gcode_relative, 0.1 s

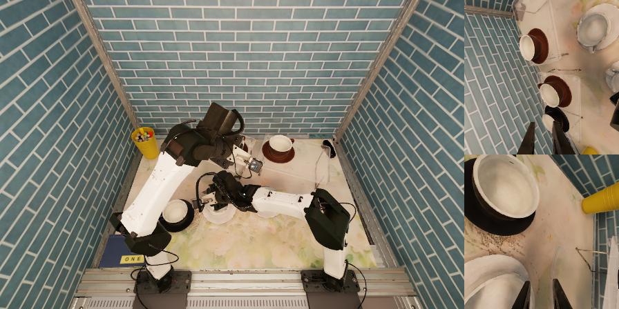R 291 160 136, 38 69 -62, 72 20 66, 26. L 296 33 408, 55 -45 -70, -55 44 -71, 18. Camera -132 57 892, 65 -1 -76, -1 -100 0

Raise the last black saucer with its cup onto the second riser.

T1 G91 G1 X-11.6 Y5.5 Z-5.5 A-0.5 B-2.3 C0.6 S25.8
T2 G91 G1 X0.0 Y0.0 Z0.0 A0.0 B0.0 C0.0 S18.2
